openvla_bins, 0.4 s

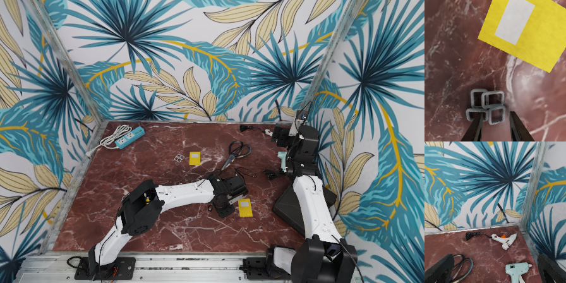R 295 -53 784, 13 -59 80, 99 13 -7, 92. L 52 288 878, 16 54 82, 46 69 -55, 29. Camera 882, 2 -63 -77

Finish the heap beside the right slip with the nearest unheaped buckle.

128 128 128 128 128 128 255 73 94 113 136 107 93 99
